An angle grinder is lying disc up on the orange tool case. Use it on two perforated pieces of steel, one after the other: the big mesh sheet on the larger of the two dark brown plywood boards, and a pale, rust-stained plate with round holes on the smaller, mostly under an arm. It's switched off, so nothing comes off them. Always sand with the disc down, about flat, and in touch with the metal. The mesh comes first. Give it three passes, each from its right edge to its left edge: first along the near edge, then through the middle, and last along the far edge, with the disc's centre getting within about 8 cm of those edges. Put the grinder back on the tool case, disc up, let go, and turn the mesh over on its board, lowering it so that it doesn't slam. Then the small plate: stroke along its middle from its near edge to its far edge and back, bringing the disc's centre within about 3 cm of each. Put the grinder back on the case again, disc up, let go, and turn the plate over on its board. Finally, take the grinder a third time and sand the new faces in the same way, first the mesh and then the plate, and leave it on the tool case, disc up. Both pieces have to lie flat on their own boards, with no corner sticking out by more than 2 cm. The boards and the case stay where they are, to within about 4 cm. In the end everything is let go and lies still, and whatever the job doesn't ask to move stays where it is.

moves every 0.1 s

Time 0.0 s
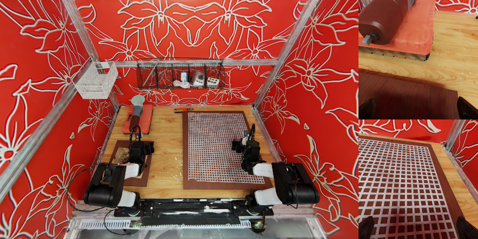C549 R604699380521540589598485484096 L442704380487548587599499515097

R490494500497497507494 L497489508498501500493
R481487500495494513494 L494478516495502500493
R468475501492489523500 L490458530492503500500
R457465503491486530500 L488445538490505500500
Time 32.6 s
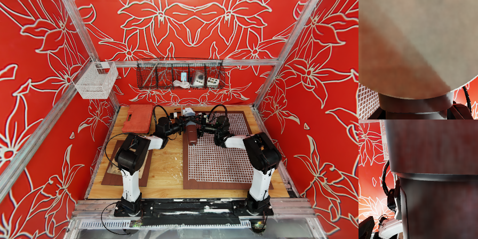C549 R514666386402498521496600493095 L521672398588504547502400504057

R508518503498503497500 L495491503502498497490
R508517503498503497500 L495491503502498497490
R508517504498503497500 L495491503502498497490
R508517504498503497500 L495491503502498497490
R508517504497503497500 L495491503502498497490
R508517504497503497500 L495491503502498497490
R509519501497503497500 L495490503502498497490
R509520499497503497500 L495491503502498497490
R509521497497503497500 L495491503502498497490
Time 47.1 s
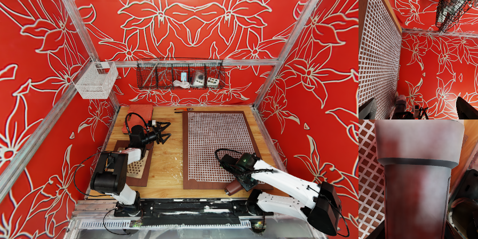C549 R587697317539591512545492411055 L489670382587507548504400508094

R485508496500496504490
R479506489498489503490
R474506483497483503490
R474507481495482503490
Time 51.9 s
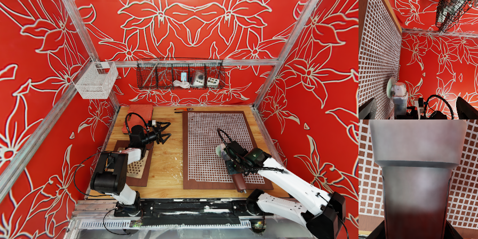C549 R575691332505596529599491513055 L489670382587507548504400508094

R477465558524489526490
R479464559526487525490
R482462561528485524490
R474462559528486525490
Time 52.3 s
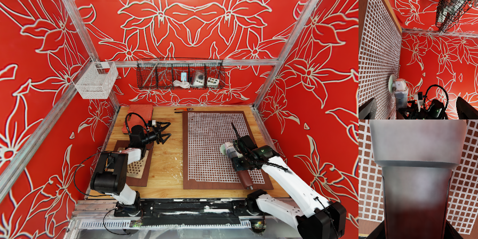C549 R583692336503597526599494513055 L489670382587507548504400508094

R468461557530488523490
R459461555531488523490
R456461554530489524490
R457460554530491524490
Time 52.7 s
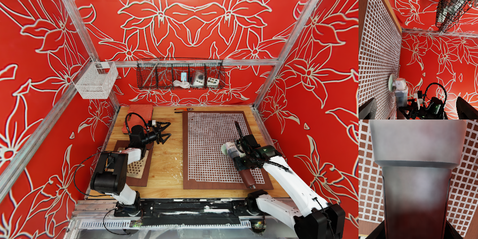C549 R585692336501597525598494517055 L489670382587507548504400508094

R458460554530492524490
R460461554530493523490
R462463552528494521490
R479465557527493519490
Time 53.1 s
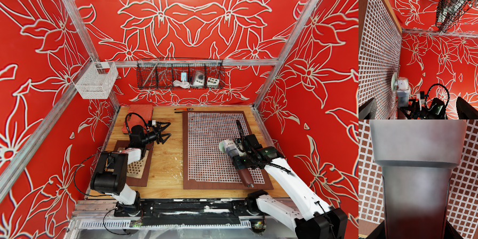C549 R582690338494595531598500519055 L489670382587507548504400508094

R486468556525494516490
R502469557525493513490
R513469558526492510490
R519469559526490509490
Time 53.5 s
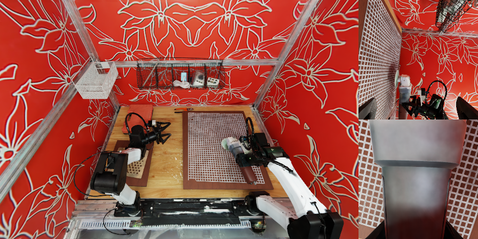C549 R589690341491594533599504517055 L489670382587507548504400508094

R511469558526489508490
R511467558527487507490
R514465558528486508490
R521464559528485509490
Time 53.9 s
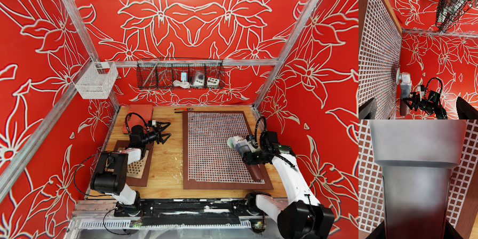C549 R599690344489594533598505518055 L489670382587507548504400508094

R516466557528487507490
R518467555528486506490
R517469552527486507490
R517469551527486508490
